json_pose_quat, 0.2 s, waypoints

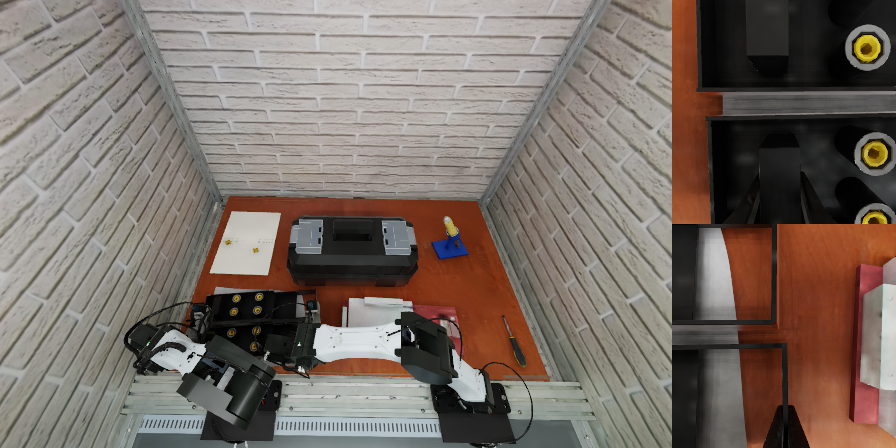R 141 112 47, 48 -5 -87, 6 -99 9, 3. L 124 422 42, 40 -6 -91, 6 -99 9, 23. Camera -118 60 895, 63 0 -78, 1 -100 1
{"right": {"position": [0.141, 0.112, 0.047], "rotation": [0.038, 0.967, 0.040, 0.248], "gripper": 0.003}, "left": {"position": [0.124, 0.422, 0.042], "rotation": [0.038, 0.977, 0.039, 0.205], "gripper": 0.023}}

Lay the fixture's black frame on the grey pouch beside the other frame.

{"right": {"position": [0.139, 0.111, 0.041], "rotation": [0.044, 0.967, 0.038, 0.248], "gripper": 0.000}, "left": {"position": [0.123, 0.421, 0.038], "rotation": [0.040, 0.977, 0.035, 0.207], "gripper": 0.000}}
